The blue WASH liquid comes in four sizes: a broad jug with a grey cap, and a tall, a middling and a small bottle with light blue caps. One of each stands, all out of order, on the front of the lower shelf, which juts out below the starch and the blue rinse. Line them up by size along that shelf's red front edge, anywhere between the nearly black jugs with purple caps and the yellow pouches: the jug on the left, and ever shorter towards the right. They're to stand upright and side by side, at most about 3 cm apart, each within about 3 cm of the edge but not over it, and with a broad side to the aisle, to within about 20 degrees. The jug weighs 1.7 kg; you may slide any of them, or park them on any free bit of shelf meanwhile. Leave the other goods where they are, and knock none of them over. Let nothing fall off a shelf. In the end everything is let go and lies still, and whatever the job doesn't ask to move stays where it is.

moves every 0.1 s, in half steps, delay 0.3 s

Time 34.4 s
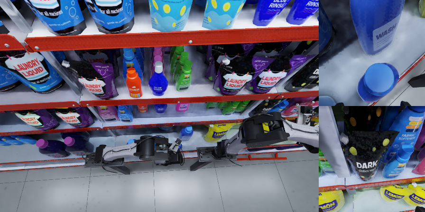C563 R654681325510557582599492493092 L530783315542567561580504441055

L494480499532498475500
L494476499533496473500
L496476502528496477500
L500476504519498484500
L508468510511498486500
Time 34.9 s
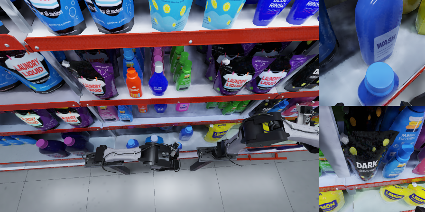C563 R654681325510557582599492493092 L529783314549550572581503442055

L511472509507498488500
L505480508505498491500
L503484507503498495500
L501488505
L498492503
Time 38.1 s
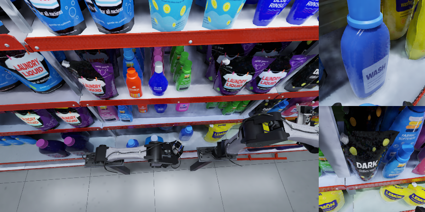C563 R654681325510557582599492493092 L539782321560535572577502436059

L504504498501502498460
L504502498498502499467
L502502497498500499467
L499502497498500499467
L501496498
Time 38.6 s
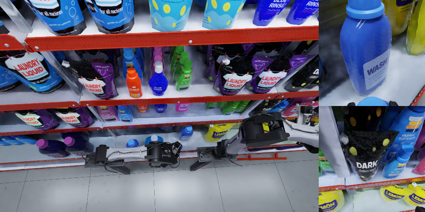C563 R654681325510557582599492493092 L538785322561535571576503435033

L501490498
L499482497
L499472497
L498468499
L501464498
L507464500
L512464500
L514464499
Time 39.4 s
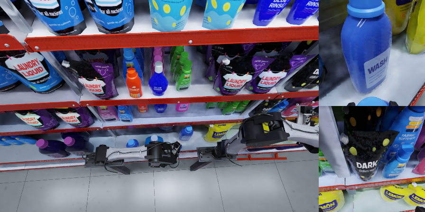C563 R654681325510557582599492493092 L537785321561536571575503434033

L514464499
L514464499
L516466500
L518468501500498493490
L515472502501498491490
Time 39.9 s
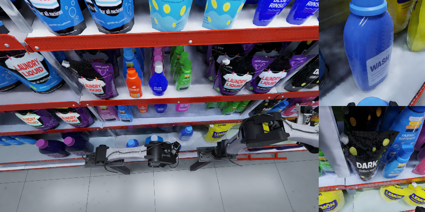C563 R654681325510557582599492493092 L536785321560538570575504434033

L509480501501498494490
L502490501
L499496502
L498496503
L499496502
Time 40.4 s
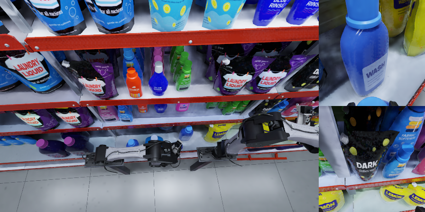C563 R654681325510557582599492493092 L538781321561537570575503434033

L499496502
L499496502
L500496504
L501496503
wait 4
L514496499
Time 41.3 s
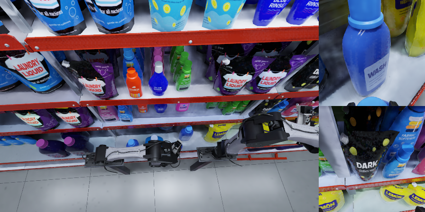C563 R654681325510557582599492493092 L538781322560537571575503434033

L526494499501502498490
L552494499501504498490
L578496498501508498490
L591506497501510503490
L589520495499512509490
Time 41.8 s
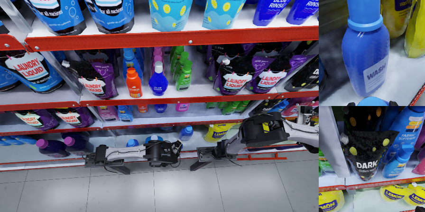C563 R654681325510557582599492493092 L541780322561535571575501434033

L566538495499512518490
L559554498498514522490
L559570503499514525490
L539574505499514525490
L536582510498514527490
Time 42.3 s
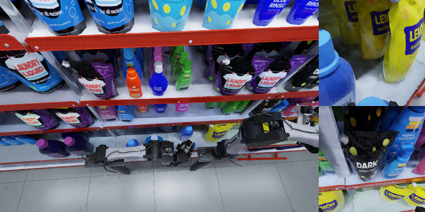C563 R654681325510557582599492493092 L561772321566528570574494433033

L536586515500514528490
L544584520499514525490
L545574522498512522490
L534568518498512522490
L528564512498510522490
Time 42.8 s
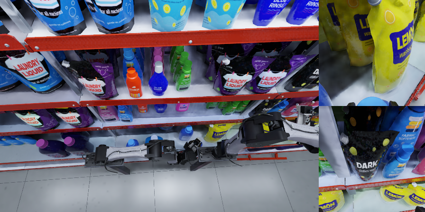C563 R654681325510557582599492493092 L573775324568529568571495430033

L516568505498510522490
L511572502496510521490
L501572498498510520490
L494568499498510520490
L489564498499508518490
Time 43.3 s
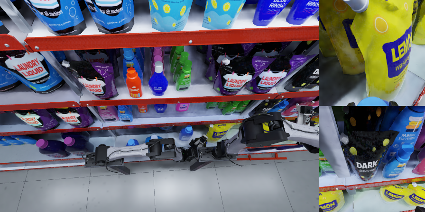C563 R654681325510557582599492493092 L581776328568529567571496430033

L489558498497508517490
L489570498497508517490
L487584499497508517490
L482586499498508520490
L480578498498506520490
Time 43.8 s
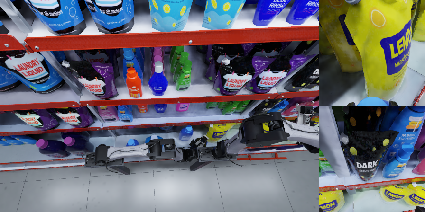C563 R654681325510557582599492493092 L582778327568531566570498429033

L488556497498506515527
L495536497498506511527
L492538498498506511524
L486544496497506512500
L485546498497506512500
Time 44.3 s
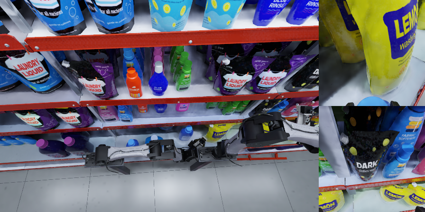C563 R654681325510557582599492493092 L581785327568534565569500428059

L485546498497506512500
L481530493498504511494
L477514488500502507494
L470508484
L467500480
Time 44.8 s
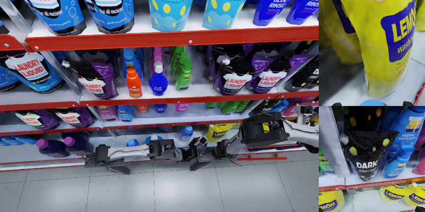C563 R654681325510557582599492493092 L581785328568534564569500427057

L473478475
L470476472503500499500
L458472465
L450466458506498494500
L444454461508492491500
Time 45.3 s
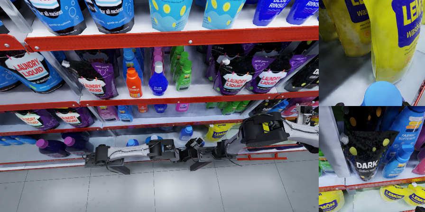C563 R654681325510557582599492493092 L574788327568536564568501427054

L452434467509486482500
L463420484512478477509
L471412501512470472509
L467402513512464472510
L454398519510462476505
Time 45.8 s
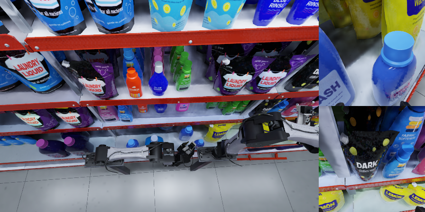C563 R654681325510557582599492493092 L559791320565537567570508429058

L453388528512460477505
L459382533512458477500
L471390536511460478500
L474404538510464483500
L482432526507474488500
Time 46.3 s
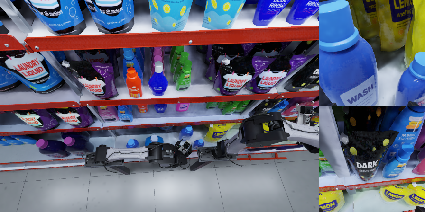C563 R654681325510557582599492493092 L551779325553526581583507444070

L483456516504484493500
L484470511502488497500
L488472509500490496500
L491470506500492496500
L492472505500492496500
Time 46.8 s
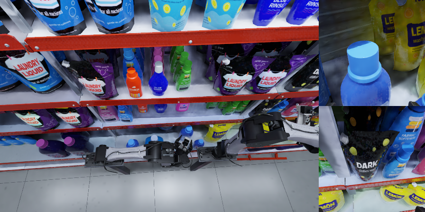C563 R654681325510557582599492493092 L549770328545519587588505454070

L497474505500494496500
L498484503
L496496502
L495506501
L496508500
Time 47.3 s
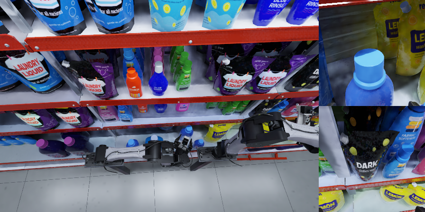C563 R654681325510557582599492493092 L549767329543518589590501456070

L498506499
L498506499
L498506499
L498504499
hold
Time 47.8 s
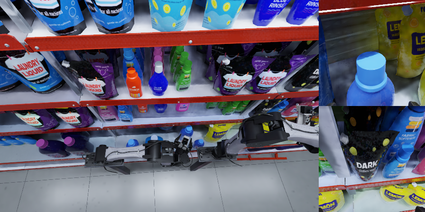C563 R654681325510557582599492493092 L548766329542518589590501457070

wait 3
L505502510
L511504521502500501500
L521502543504500500500
L533502557505502499500
L537506555505504499500
L530518546504508500500
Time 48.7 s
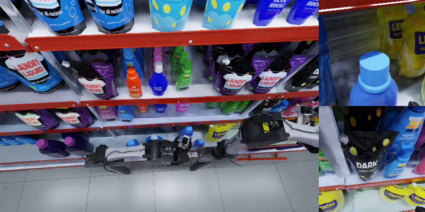C563 R654681325510557582599492493092 L548766332540517590591502459070

L520530529502510504500
L519532519502510504500
L518530513502510501500
L517528510500508500500
L510528503500508500500
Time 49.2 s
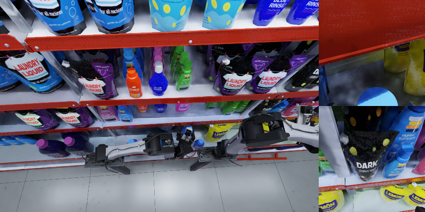C563 R654681325510557582599492493092 L553763343538515591592502461070

L505530499501508503500
L505532496501508503500
L503532495501508503500
L503530495499506502500
L503530495500506500500
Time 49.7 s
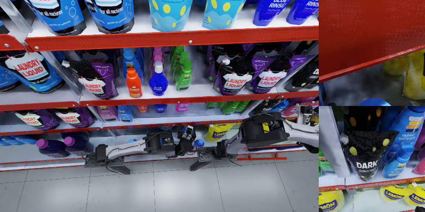C563 R654681325510557582599492493092 L555763345539514591592502460070

L502524497500506500460
L502512497501504498460
L503498499502502497460
L502496501500500496460
L502494501500500496460
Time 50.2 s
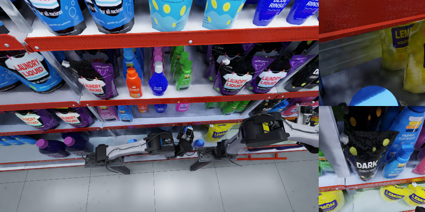C563 R654681325510557582599492493092 L555767344542516590590504457040

L502496501500498496460
L502488501
L502482501
L502472501
L502464501
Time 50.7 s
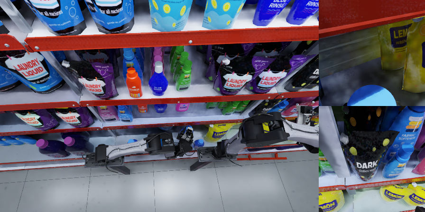C563 R654681325510557582599492493092 L555767344542515589590504457040

L500458500
L500454500
L502454501
L503454502
L505454503
L505454503
L505454503
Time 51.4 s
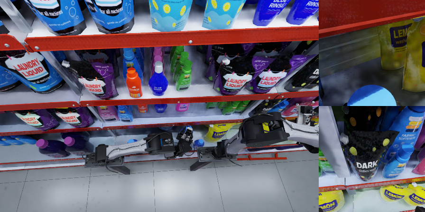C563 R654681325510557582599492493092 L554767344543515589590504456040

L505454503
L510456503
L511456504
L514458504501498494490
L512460503502498489490
L514462504503498488490
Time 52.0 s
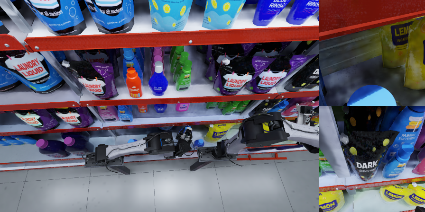C563 R654681325510557582599492493092 L553767344542518589590506456040

L514464504504498486490
L512466503504498486490
L510470503503498488490
L510474503503498488490
L508478502502498489490
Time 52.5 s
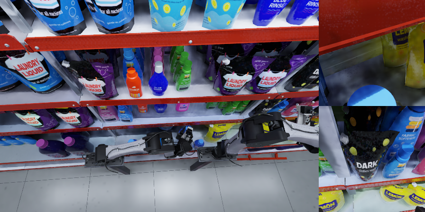C563 R654681325510557582599492493092 L554766344542519589590508456040

L506482501501498491490
L506488501501500494490
L504492500
L504496500
L504498500
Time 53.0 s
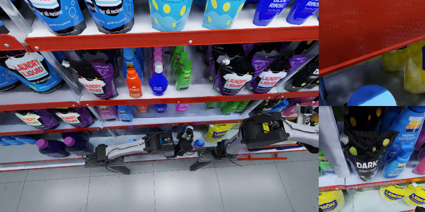C563 R654681325510557582599492493092 L554763345541516590590505457040

hold
hold
hold
hold
hold
